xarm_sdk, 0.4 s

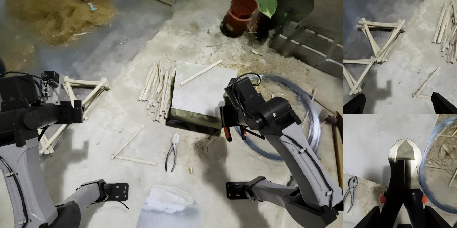R 267 -191 247, 33 -1 -94, 11 -99 5, 62. L 278 356 301, 46 1 -89, -1 -100 -1, 92. Camera 68 23 894, 30 0 -95, -1 -100 0
right.set_servo_cartesian([267.4, -190.6, 246.6, 177.0, -18.9, 7.2])
right.set_gripper_position(570)
left.set_servo_cartesian([277.8, 355.9, 300.5, -179.1, -27.5, -0.9])
left.set_gripper_position(850)

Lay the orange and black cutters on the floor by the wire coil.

right.set_servo_cartesian([226.4, -184.2, 250.6, 176.6, -20.9, 22.8])
right.set_gripper_position(197)
